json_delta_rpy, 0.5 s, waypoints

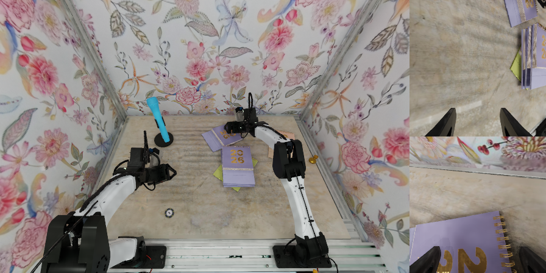R 644 -108 29, 61 44 -66, 34 -90 -29, 89. L 297 212 97, 41 -52 -75, -1 -82 57, 50. Camera -61 60 798, 64 0 -77, 0 -100 0

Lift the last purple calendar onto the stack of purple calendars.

{"right": {"position": {"x": -27.6, "y": 56.7, "z": -5.8}, "rotation": {"roll": 2.3, "pitch": 2.9, "yaw": 10.6}}, "left": {"grip": 0.53}}
